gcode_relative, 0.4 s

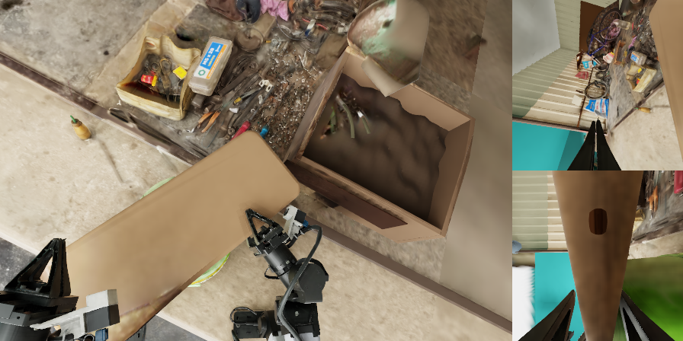R 263 -106 268, 77 63 0, -1 1 -100, 56. L 172 206 435, 99 -15 0, -3 -22 -98, 0. Camera 144 20 908, 33 -21 -92, 1 -98 22

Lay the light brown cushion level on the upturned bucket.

T1 G91 G1 X-32.7 Y-28.7 Z3.2 A-0.2 B-0.7 C-0.3 S56.4
